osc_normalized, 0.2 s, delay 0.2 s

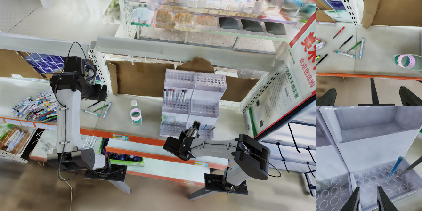R 231 -126 105, 86 -31 -40, -34 -94 -1, 26. L 272 356 302, 46 1 -89, 0 -100 -1, 92. Camera -157 44 926, 54 3 -84, 9 -100 2

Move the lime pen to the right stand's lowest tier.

[0.002, 0.270, 0.003, -0.023, 0.022, 0.127, 0.51, 0.000, 0.000, 0.000, 0.000, 0.000, 0.000, -1.00]
